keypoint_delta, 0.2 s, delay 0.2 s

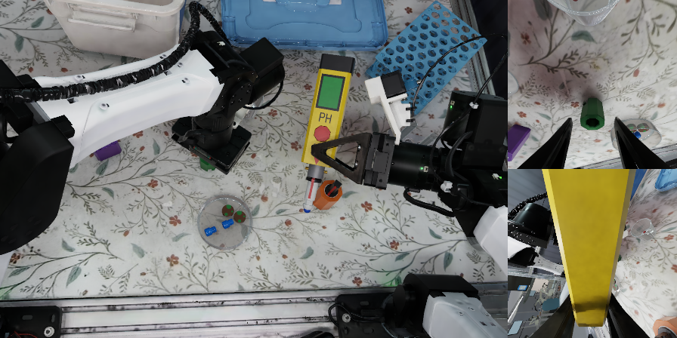R 153 520 224, -92 28 26, 37 84 39, 35. L 0 654 263, -2 100 -2, 84 0 -54, 56. Camera 694, 11 93 35, 99 -11 0

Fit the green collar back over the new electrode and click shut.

R500500500512530513487471486 L498514502506500498498500501
